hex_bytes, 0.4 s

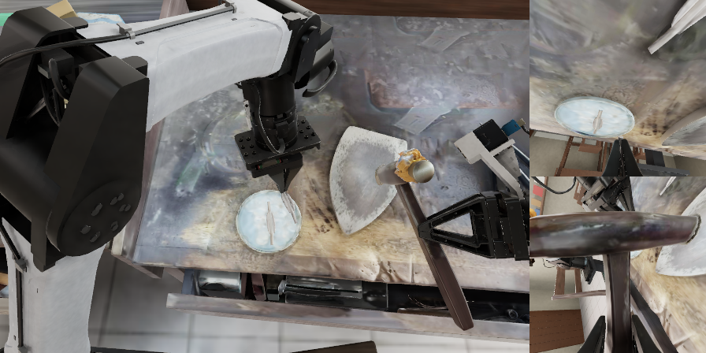R 181 454 134, -92 40 3, 38 83 41, 25. L 5 521 224, 8 93 -35, 95 4 32, 3. Camera 570, -4 91 41, 100 4 0

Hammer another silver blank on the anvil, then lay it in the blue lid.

7FA7FA8017FC8047F9FFF7E76968A1865801930FFF
